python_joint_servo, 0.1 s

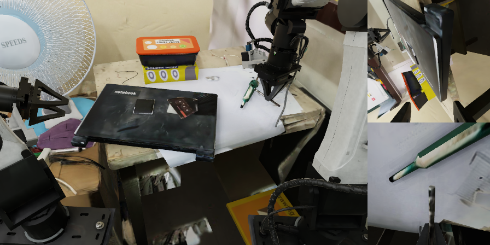R joints 2 110 82 -63 0 -34, 350 -219 58, -2 0 -100, 59 -81 -1, 5. L joints 46 121 68 -80 55 -113, 264 302 58, 31 -85 -42, 17 48 -86, 47. Camera -196 0 439, 74 1 -67, 3 -100 3
right.servo_j([0.031, 1.924, 1.425, -1.093, 0.000, -0.594])
right.gripper.move(0.005)
left.servo_j([0.795, 2.110, 1.188, -1.394, 0.964, -1.968])
left.gripper.move(0.047)

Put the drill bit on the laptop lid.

right.servo_j([0.069, 1.932, 1.439, -1.100, 0.009, -0.586])
right.gripper.move(0.002)
